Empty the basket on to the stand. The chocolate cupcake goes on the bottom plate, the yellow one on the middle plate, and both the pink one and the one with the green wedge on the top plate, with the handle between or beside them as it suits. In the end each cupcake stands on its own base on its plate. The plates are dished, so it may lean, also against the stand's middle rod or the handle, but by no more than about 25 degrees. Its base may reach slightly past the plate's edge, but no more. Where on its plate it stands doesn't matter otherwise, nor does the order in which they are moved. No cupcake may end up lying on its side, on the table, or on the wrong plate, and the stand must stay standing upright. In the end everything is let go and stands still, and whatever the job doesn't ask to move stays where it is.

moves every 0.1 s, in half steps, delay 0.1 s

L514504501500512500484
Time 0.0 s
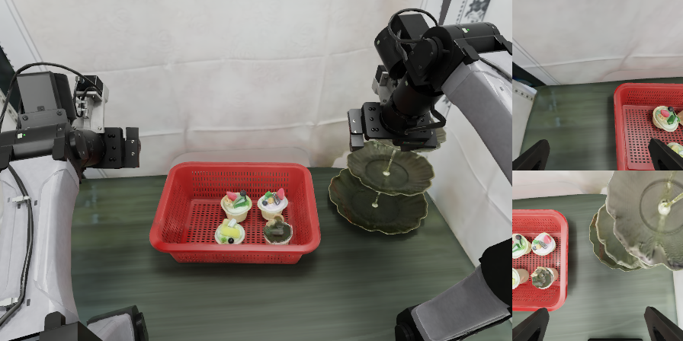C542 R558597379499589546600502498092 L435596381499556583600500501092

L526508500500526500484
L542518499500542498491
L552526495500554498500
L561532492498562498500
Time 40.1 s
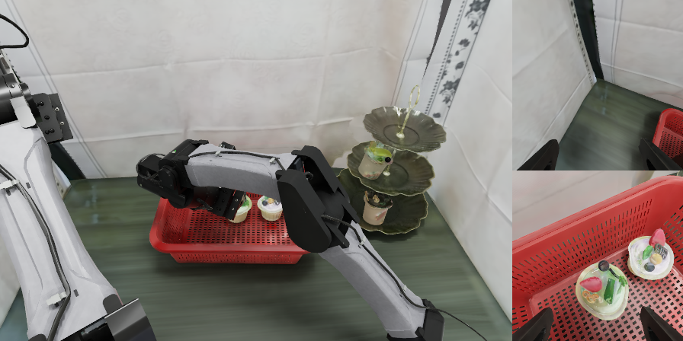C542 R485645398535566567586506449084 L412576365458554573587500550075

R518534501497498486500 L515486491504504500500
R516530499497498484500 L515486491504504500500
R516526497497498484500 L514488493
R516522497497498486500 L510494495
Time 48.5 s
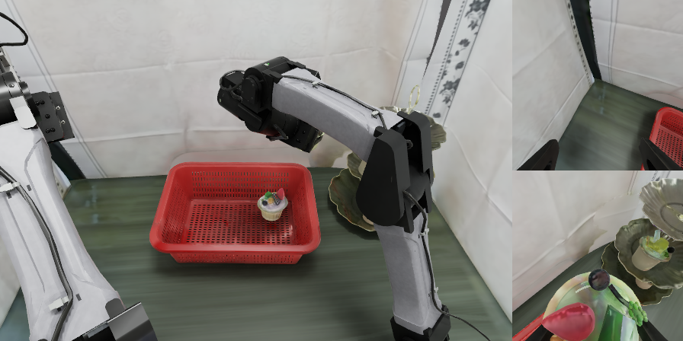C542 R532606408556556560574498433060 L414575364460554574588500548075

R591414490512508493490
R593420488510510493490
R593424490510512493490
R595432490510514493490
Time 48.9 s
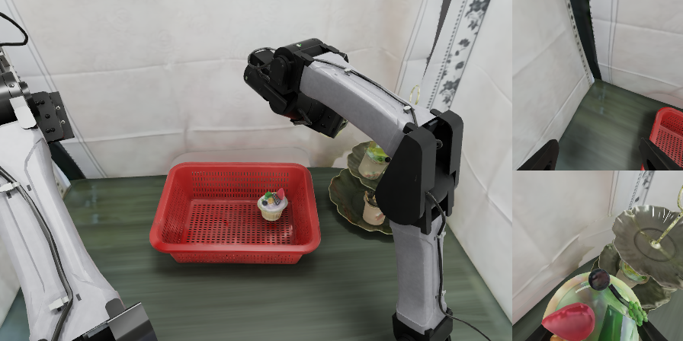C542 R545598409560555558570499428060 L414575364460554574588500548075

R595436490510516495490
R591444492510518497490
R587452494510518499490
R572462497512516501490
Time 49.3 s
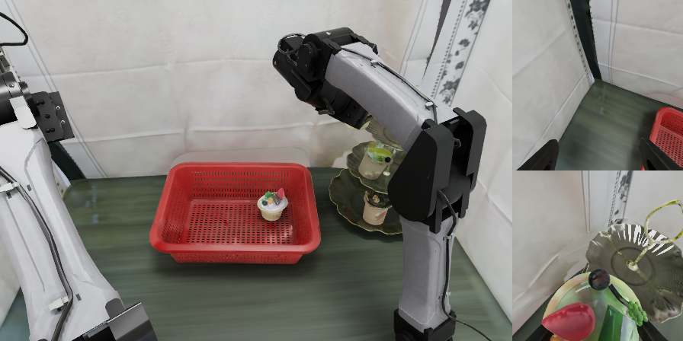C542 R559595410567554551562497422060 L414575364460554574588500548075

R560468500512512503490
R546476501514508503490
R536484502514506503490
R524488504516504505490
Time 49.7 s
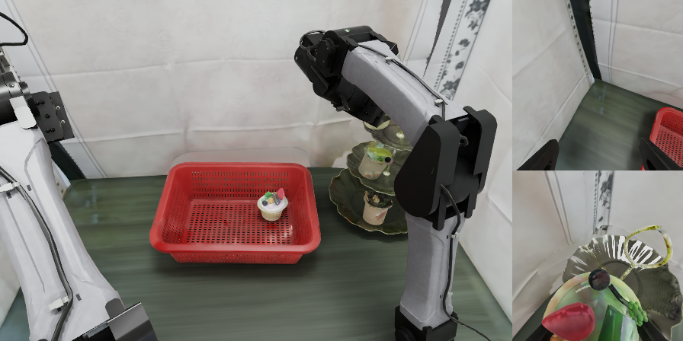C542 R569596411571554545556494417060 L414575364460554574588500548075

R516488505516502505490
R512486503516500505490
R510486501516500505490
R508486501516498505490
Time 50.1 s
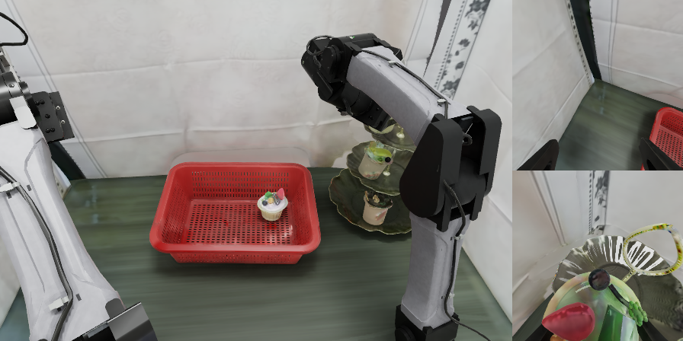C542 R572599412572554543555494416060 L414575364460554574588500548075

R508486501514498505490
R506488500512498505490
R506488502512500505490
R504492500510500505490
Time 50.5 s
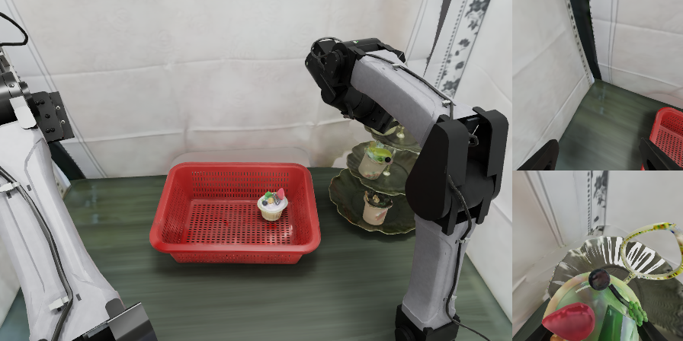C542 R573600412572553544555495416060 L414575364460554574588500548075

R504494498510500505490
R502492498510498505490
R502490498510498505490
R500490498508498503490
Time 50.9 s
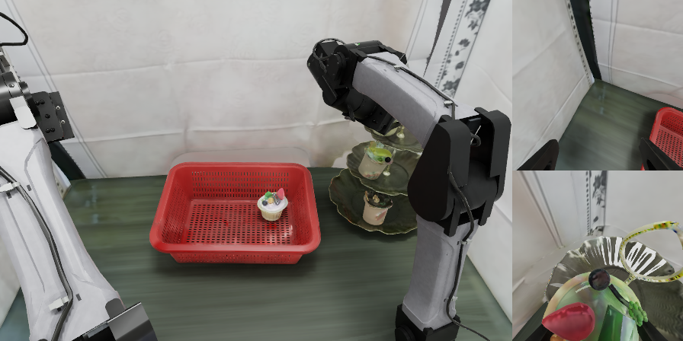C542 R574600412572553544554496416060 L414575364460554574588500548075

R500490498508498505490
R498488498508500505490
R498488498508500505490
R498490498506500504490
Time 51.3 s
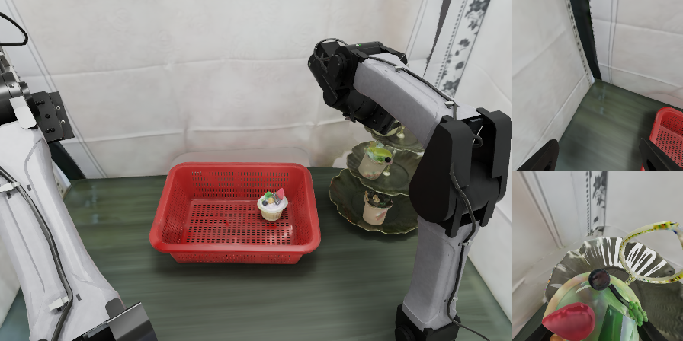C542 R574600412572553545555496416060 L414575364460554574588500548075

R498490498506500504490
R498490498506500502490
R498492498506500502490
R498492500
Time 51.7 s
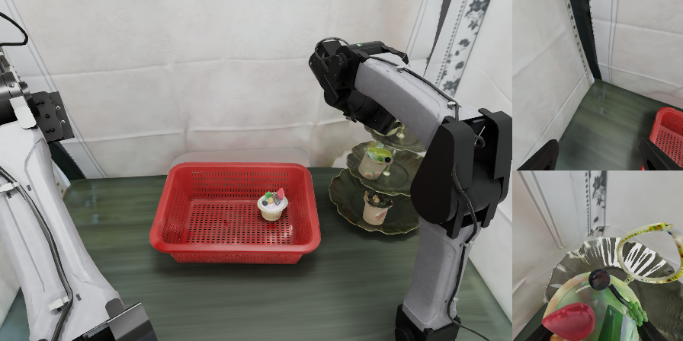C542 R574600412572553545555497416060 L414575364460554574588500548075

R500494502
R500496502
R500494502
R500496502
R502496500
R502496500
R500496500
R500496500
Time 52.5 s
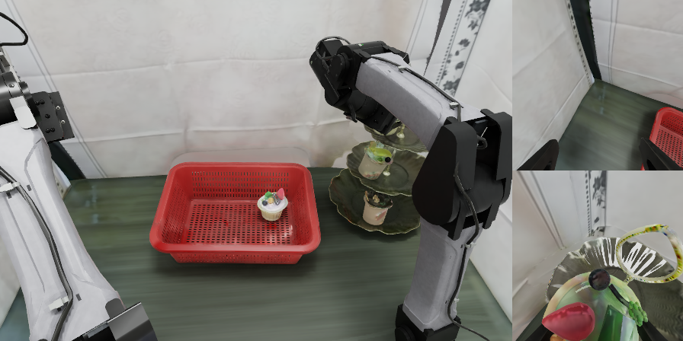C542 R574600412571553546555499416060 L414575364460554574588500548075

hold
R502496500
R502496500
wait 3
R502496500500500500517
R502496500500500500517
R500496500500500500515
hold
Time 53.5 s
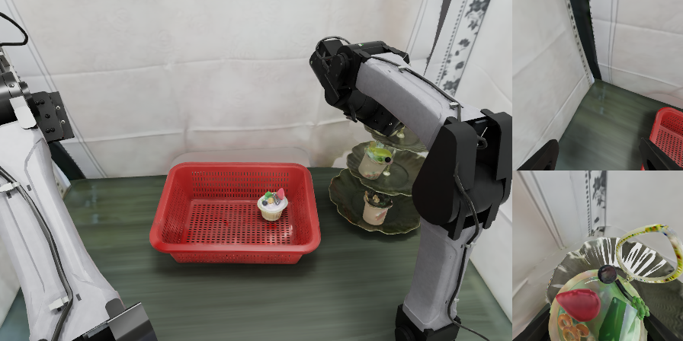C542 R574600412571553546555499416076 L414575364460554574588500548075

hold
hold
R497498486496502498500
R490492471494504496500
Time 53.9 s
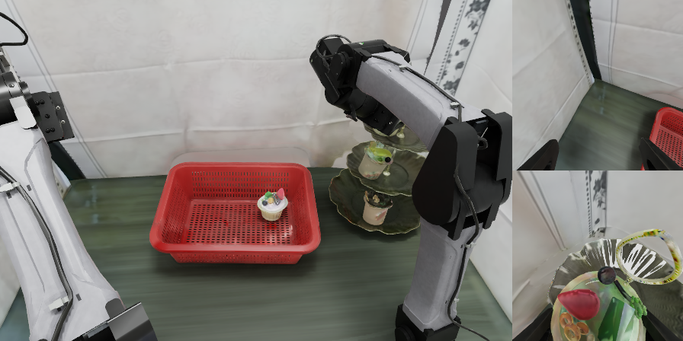C542 R574599412571553546555500416076 L414575364460554574588500548075

R472484462492502497500
R455484455490498497500
R434498460488490499500
R426520467484484501500
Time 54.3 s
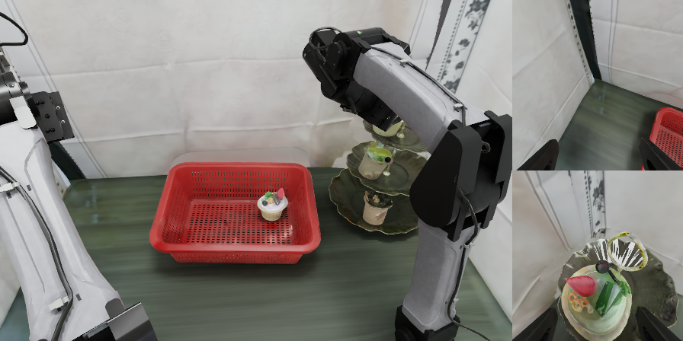C542 R569593408569553549555504417076 L414575364460554574588500548075

R422540473480482503506
R419552477478480507506
R417564479475480512500
R415574480471480514500
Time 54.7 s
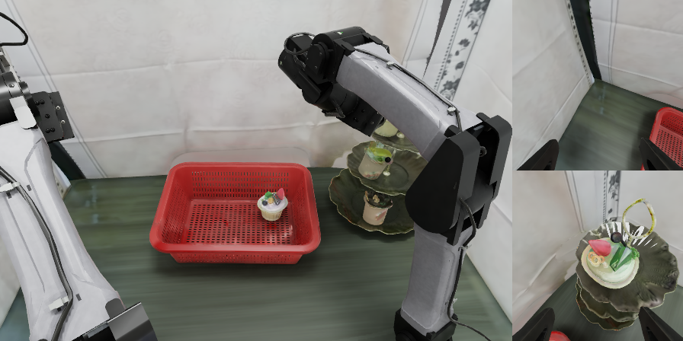C542 R557593404563555555564504423082 L414575364460554574588500548075

R415584480467480514500
R415594482465480514500
R415600484463480514500
R415602484463482516500
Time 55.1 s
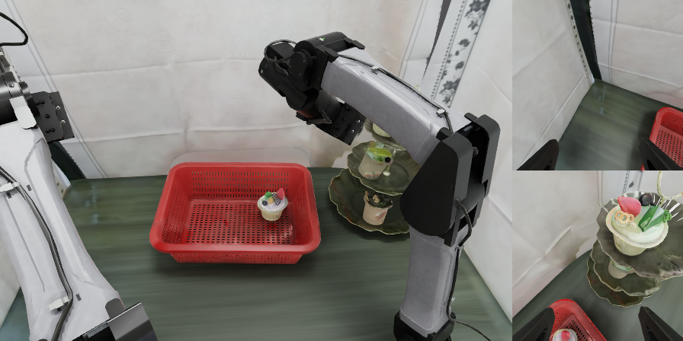C542 R545599402552564557571505430082 L414575364460554574588500548075

R413606486465482516500
R411608488465482516500
R411608488465482516500
R412608490465482514500
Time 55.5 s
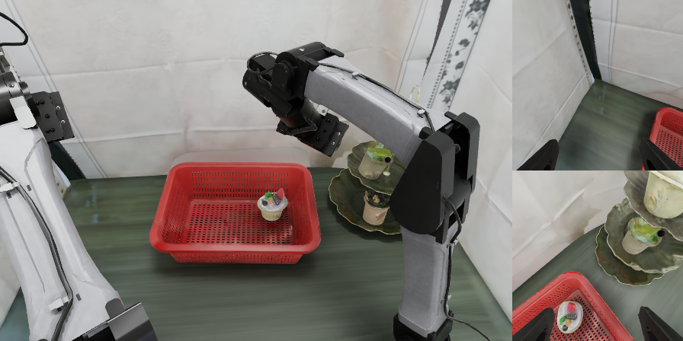C542 R534607400542574553576503435082 L414575364460554574588500548075

R412608490465480514500
R414608490467480514500
R416608493467480514500
R420612493467480512500
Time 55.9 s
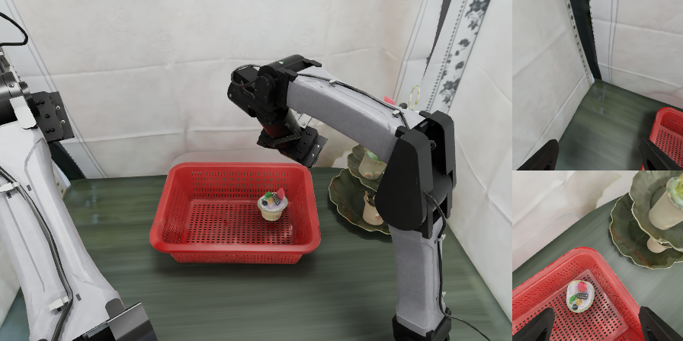C542 R524617400532582548580504440082 L414575364460554574588500548075

R428614493469480510500
R434614494471482508500
R446608493476484504500
R454602495478486503500
